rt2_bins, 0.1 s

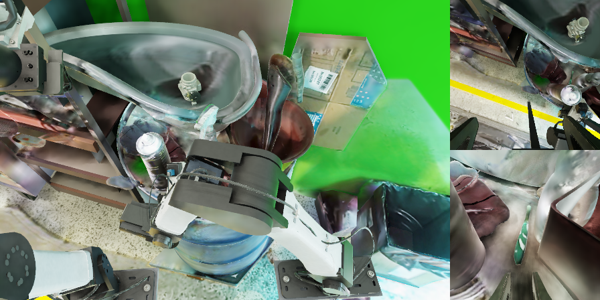R 248 67 22, 85 -18 -49, -12 -98 14, 23. L 278 280 372, 50 1 -86, 0 -100 -1, 92. Camera -99 -15 715, 55 -3 -83, -6 -100 -1

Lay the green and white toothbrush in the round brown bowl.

0 132 128 127 129 127 126 190 128 128 128 128 128 128 0
